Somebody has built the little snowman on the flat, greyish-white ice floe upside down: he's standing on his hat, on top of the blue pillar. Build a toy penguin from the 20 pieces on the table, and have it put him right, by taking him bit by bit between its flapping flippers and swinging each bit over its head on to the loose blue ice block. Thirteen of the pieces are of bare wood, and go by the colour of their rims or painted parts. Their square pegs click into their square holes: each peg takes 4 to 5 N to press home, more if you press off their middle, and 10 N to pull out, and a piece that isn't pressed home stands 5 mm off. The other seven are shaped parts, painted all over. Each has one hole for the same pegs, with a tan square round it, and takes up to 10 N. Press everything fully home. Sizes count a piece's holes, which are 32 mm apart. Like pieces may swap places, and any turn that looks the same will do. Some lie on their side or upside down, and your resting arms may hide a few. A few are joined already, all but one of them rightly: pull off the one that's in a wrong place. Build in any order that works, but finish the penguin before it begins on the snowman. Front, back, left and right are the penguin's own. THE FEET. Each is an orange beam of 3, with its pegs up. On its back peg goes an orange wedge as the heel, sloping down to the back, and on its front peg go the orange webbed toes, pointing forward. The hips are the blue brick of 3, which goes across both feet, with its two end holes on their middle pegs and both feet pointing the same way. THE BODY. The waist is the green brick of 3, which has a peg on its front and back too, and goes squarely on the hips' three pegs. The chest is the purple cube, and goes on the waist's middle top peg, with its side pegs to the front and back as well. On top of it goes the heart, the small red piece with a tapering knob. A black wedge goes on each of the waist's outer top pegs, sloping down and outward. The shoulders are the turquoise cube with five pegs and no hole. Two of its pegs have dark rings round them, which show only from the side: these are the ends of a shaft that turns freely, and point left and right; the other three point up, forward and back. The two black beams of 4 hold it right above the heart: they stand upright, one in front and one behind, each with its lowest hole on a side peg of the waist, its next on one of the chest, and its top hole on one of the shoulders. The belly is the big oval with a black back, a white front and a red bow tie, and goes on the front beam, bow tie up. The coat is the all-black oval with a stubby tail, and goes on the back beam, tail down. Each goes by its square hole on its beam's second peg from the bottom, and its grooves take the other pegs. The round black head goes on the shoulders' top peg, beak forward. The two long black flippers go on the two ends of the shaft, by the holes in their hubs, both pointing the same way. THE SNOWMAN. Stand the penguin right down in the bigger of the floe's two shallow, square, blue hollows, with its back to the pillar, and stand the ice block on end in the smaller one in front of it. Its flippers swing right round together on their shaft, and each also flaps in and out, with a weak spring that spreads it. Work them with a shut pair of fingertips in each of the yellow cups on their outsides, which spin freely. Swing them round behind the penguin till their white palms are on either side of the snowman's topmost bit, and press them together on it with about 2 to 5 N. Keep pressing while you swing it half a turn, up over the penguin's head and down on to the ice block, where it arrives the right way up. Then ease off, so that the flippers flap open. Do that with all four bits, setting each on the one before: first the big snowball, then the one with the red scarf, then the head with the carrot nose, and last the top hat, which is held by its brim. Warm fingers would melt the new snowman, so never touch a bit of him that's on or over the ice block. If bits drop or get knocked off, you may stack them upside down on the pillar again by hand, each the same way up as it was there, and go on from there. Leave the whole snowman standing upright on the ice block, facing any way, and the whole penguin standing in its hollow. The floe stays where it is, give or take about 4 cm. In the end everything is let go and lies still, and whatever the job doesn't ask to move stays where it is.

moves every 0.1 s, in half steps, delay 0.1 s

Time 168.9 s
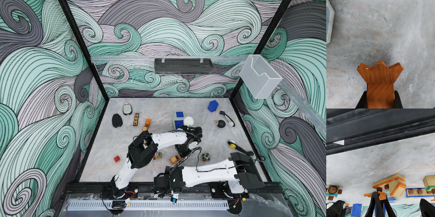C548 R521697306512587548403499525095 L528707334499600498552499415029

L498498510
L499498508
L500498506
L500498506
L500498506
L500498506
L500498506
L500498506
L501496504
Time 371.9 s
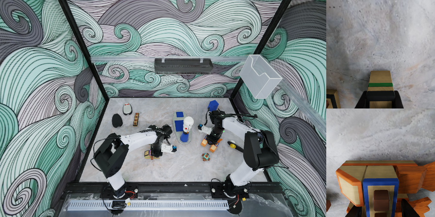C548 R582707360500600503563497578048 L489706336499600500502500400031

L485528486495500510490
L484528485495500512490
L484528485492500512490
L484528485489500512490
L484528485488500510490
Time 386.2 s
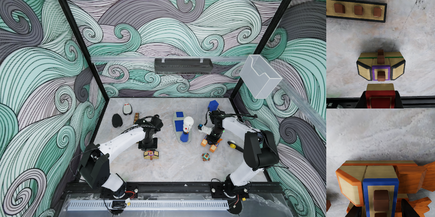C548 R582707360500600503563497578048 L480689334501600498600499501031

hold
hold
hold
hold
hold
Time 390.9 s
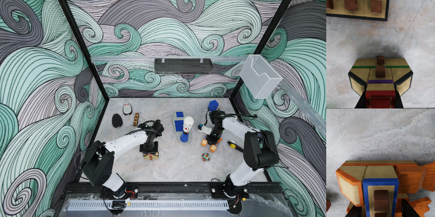C548 R582707360500600503563497578048 L480698333499600498600501500031

L490522488487500509490
L488522486487500506490
L488524486488500505490
L490524485491500505490
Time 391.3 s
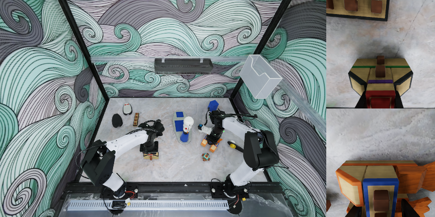C548 R582707360500600503563497578048 L481698333498600498600502500031

L492518488493500504490
L494514490494500502490
L498504494497500500490
L502494499500500497490
L502488499
L500484500
L500486500
L500490500
L502490499
L502490499
L502490499
L500490500
L500490500
L502490499
L502490499
L502490499
L502490499
L502490499
L502490499
L502490499
L502492499
L501492502
L503494503
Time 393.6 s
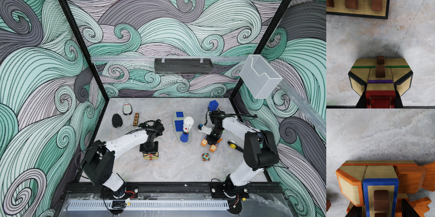C548 R582707360500600503563497578048 L480697333498600497600502500031

L503496503
L504496505
L504498505
L504498505
L503498503
L503498503
L503498503
L503498503
L504498505
L503504503
L501512504
L501510504
L503508503
L501508502500500500518
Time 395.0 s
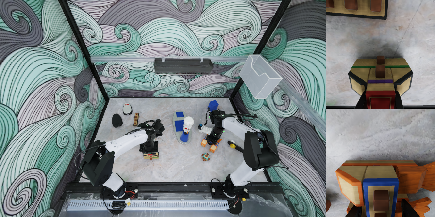C548 R582707360500600503563497578048 L481697333498600497600502500031

L500508503500500500518
L501508502500500500516
L501508502
L501508502
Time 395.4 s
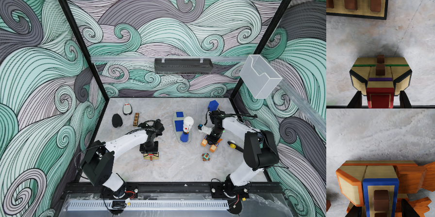C548 R582707360500600503563497578048 L481697333498600497600502500047

L500508503
L501498502
L501486502
L501466502
L500450503
L497448500500504500500
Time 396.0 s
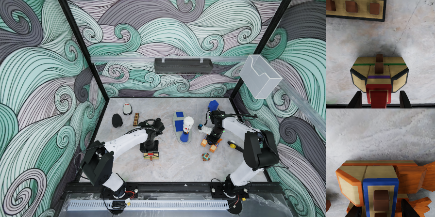C548 R582707360500600503563497578048 L481694334499600498600501500047

L492452497497508503500
L487464500495518504500
L484472506495526504500
L482482513495538504500
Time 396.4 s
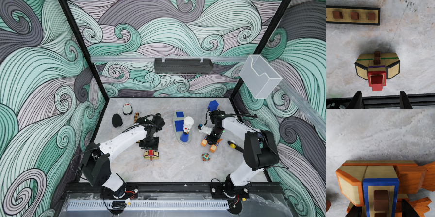C548 R582707360500600503563497578048 L482686335501600500600499495047

L482488519494546505500
L484494522494554505500
L484502524494556505500
L483510523494558505500
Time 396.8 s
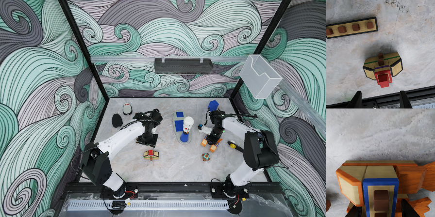C548 R582707360500600503563497578048 L479682339500600500597500475047

L484516524495558504500
L485520526495560504500
L486520530497560503500
L488520535498560501505
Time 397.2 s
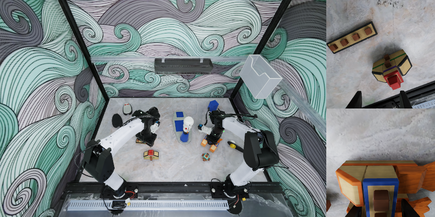C548 R582707360500600503563497578048 L476683342499600499586500450047

L490520538500560500505
L492520539500560500500
L490522540500560500500
L490522540500560500500
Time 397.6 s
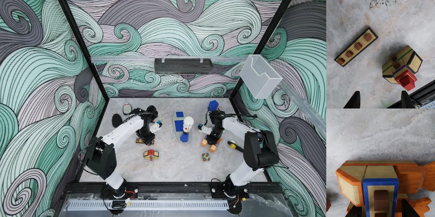C548 R582707360500600503563497578048 L474684346499600498569500428051

L487522540502558499500
L487522540502560499500
L487524540503560500500
L489528539502560499500
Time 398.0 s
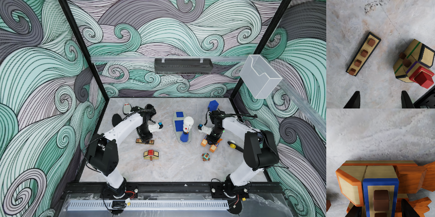C548 R582707360500600503563497578048 L471686351499600498547499412051

L489534539500560500500
L486542539500558500500
L487548540500558500500
L486552539503556500500
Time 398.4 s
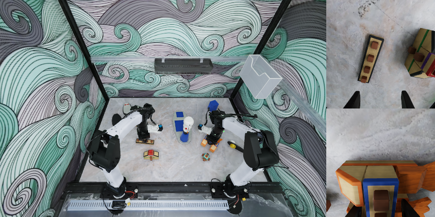C548 R582707360500600503563497578048 L469690356499600499521499402051

L486554533500552500500
L489548520500538500500
L492548512498526501500
L495548507497518503500
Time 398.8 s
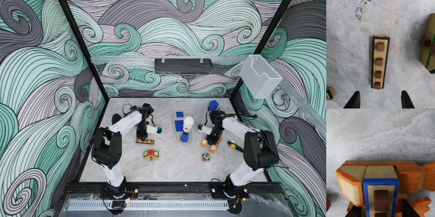C548 R582707360500600503563497578048 L467694360499600501499501400051

L495548507496512501500
L494546505496508501500
L494540502496506501500
L494538500
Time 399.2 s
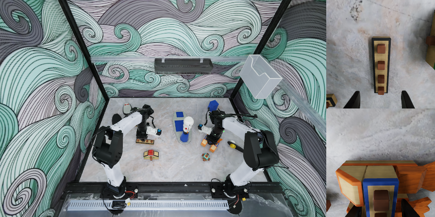C548 R582707360500600503563497578048 L467698361499600501492501400051

L496540498
L495544497
L495540497494500502500
L496534498
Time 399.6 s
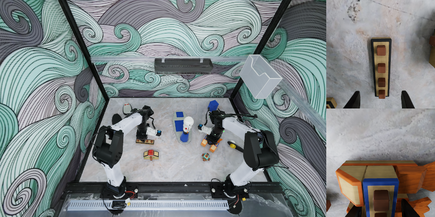C548 R582707360500600503563497578048 L467700362499600502490502400051

L496528498
L496526495
L495526494494498502500
L495526494494498502500
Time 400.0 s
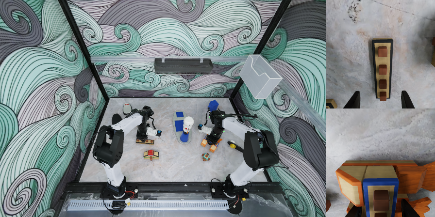C548 R582707360500600503563497578048 L467701362499600502490502400051

L495526494494498502500
L495526494494498502500
L495526494494498502500
L495522494494498502500
L497516497
L496516495
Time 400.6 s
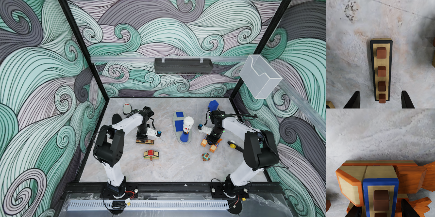C548 R582707360500600503563497578048 L467702362499600501490501400051

L497516497
L496516495
L496516495
L496516495
L496516495
L496516495
L497514497
L497508500
hold
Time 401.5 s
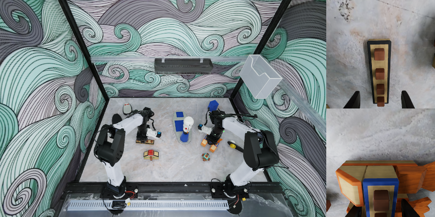C548 R582707360500600503563497578048 L466704361498600500490500400051

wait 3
L500508500
L500516500
L500528500
L498532501
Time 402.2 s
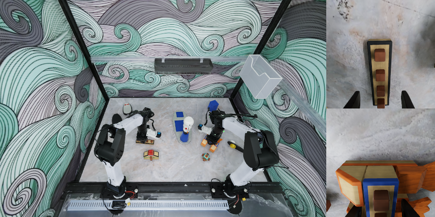C548 R582707360500600503563497578048 L466705361498600500491499400051

L500528503
L501522504
L502518506
L502518506
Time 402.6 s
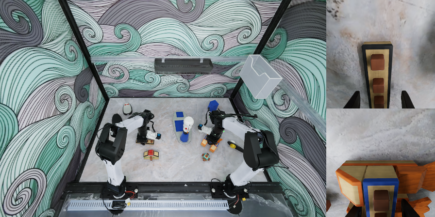C548 R582707360500600503563497578048 L466710361498600499491499400051

L501516504
L501516504
L501516502
L501514502
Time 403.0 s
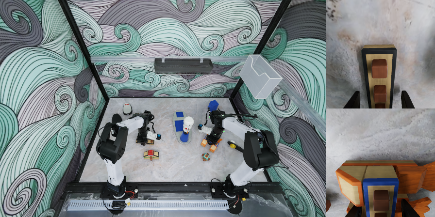C548 R582707360500600503563497578048 L466713361498600499491499400051

L501510502
L501506502
hold
hold
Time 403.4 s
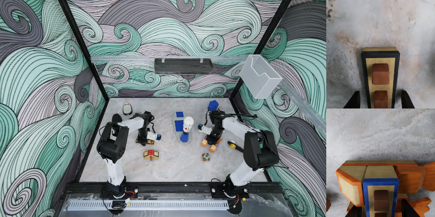C548 R582707360500600503563497578048 L466714361498600500491500400051

hold
hold
L500500500500500500460
L500500500500500500460
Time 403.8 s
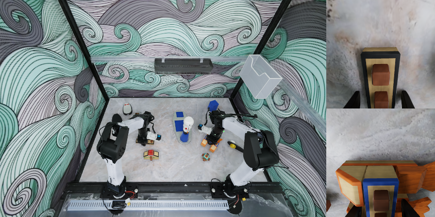C548 R582707360500600503563497578048 L466714361498600500491500400042

L500500500500500500467
L500500500500500500470
L500500500500500500470
L500500500500500500470
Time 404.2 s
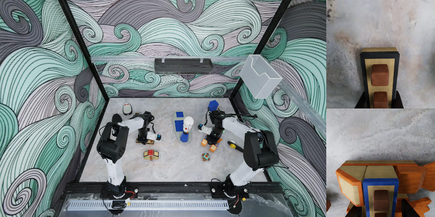C548 R582707360500600503563497578048 L466714361498600500491500400031

L500488500
L500478500
L503458497
L506438498
L516418494502496499490
L525404489503492497490
L542386472503486497490
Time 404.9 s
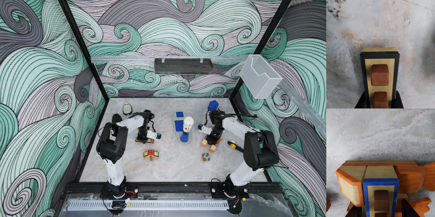C548 R582707360500600503563497578048 L466709362498600499492498400031

L557376459502482499490
L577382442500476500490
L584394430499468498490
L579418426497464500490
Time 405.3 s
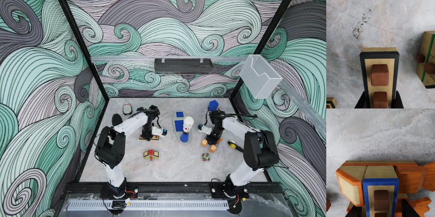C548 R582707360500600503563497578048 L477694358499600501498501400031

L570434431497462500490
L564442439499462498490
L541454459500472497490
L545472461500472497490
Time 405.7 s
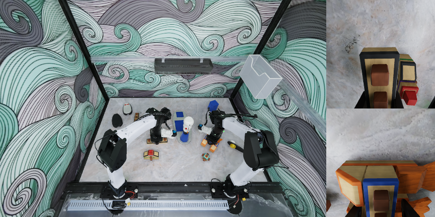C548 R582707360500600503563497578048 L490686348498600500511500401031

L556488457500472497490
L563492456502472496490
L573506456502472496490
L574516463502466496490
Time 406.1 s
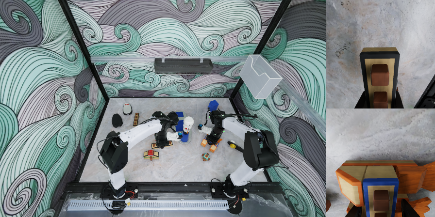C548 R582707360500600503563497578048 L497686341497600499521500402031

L570520471503468495490
L576526474503464495490
L580530476503460492490
L565524483503466492490
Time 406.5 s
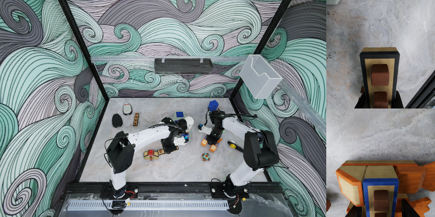C548 R582707360500600503563497578048 L507691334496600498534500406031

L556532488503470492490
L546534495505476490490
L539542493503480492490
L529544494500486494490
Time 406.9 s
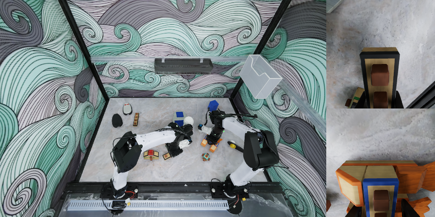C548 R582707360500600503563497578048 L513698332497600499546501411031

L526536496502490493490
L523528499502494493490
L520522499502496493490
L520518496
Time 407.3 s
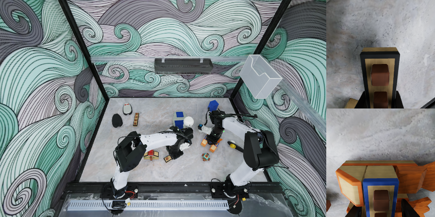C548 R582707360500600503563497578048 L515704332497600499551501414031

L517516496
L515516495
L513516497
L512516495
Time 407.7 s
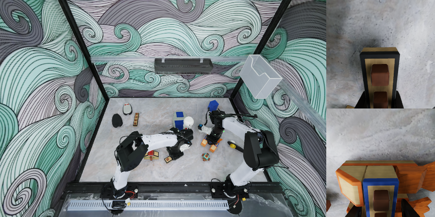C548 R582707360500600503563497578048 L515707332498600500551501414031

L512510495
L512504495
L512498495
L512498495
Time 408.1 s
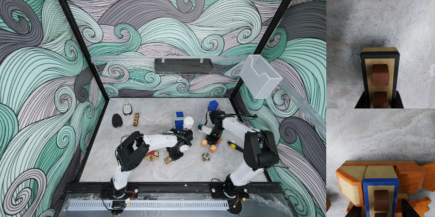C548 R582707360500600503563497578048 L516709332498600500551501414031

L509498495
L507498496
L507498496
L507498496
L507498496
L506498498
L506498498
L506498498
L506498498
L504498499
L504498499
L504498499
L504498499
L504498499
L504498499
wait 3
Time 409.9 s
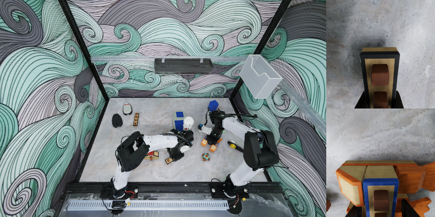C548 R582707360500600503563497578048 L517709331499600500551500414031

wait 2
L501506502
L501512502
L501518502
L499522498
L496524495
L492526494
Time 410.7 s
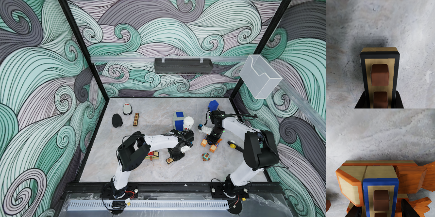C548 R582707360500600503563497578048 L518711332501600500551500414031

L493526492498500504490
L493522495
L493516495
L492510497
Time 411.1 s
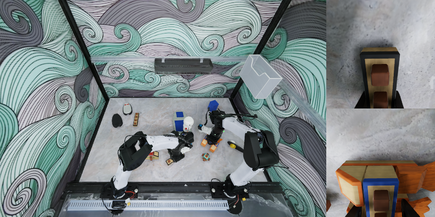C548 R582707360500600503563497578048 L518713331500600500551500414031

L492506497
L490506495
L490506495
L490506495
L490506495
L490506495
L492506497
L492504497
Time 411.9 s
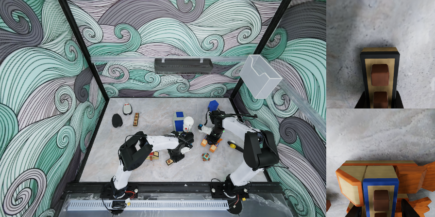C548 R582707360500600503563497578048 L518714331500600500551500414031

L493504498
L493504498
L492504497
L492504497
L493504498
L493504498
L492504497
L492504497
L492504497500502503518
L493504498500502503518
L493504498500500503515
L493504498
L493504498
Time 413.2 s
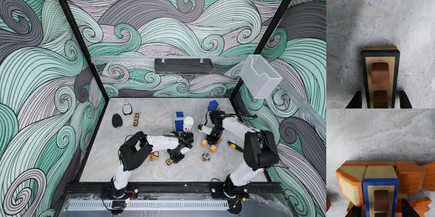C548 R582707360500600503563497578048 L518714331500600500551500414047

L495502497
L493492498
L493480498
L493460498
L493438498
L492420497
L488410495
L458400486502498496507
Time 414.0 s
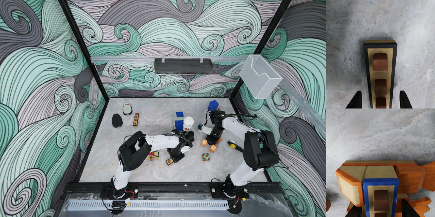C548 R582707360500600503563497578048 L517709331498600499551500414047

L436394481503496497507
L423406500505488496511
L415426521506480495508
L425456533503478497505
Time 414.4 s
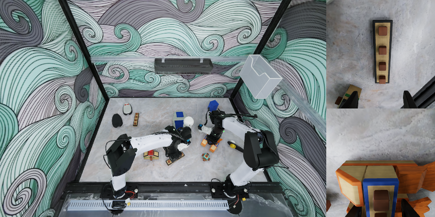C548 R582707360500600503563497578048 L511695329502600502554500416058

L436476548506476498505
L448484559509476495505
L450488570512474492500
L453484580516472488505
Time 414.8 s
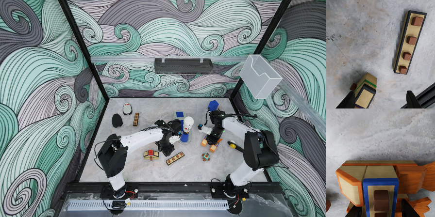C548 R582707360500600503563497578048 L501693337503600503565500424065

L456480586519472486500
L455480589519472486500
L470480563518482490500
L469480562518484490500
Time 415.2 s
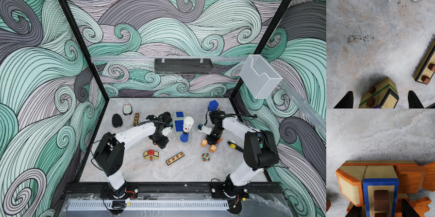C548 R582707360500600503563497578048 L493693348506600508577500436069

L463480567519482491500
L452480579521476490500
L461480565518480493500
L463480564518482493506
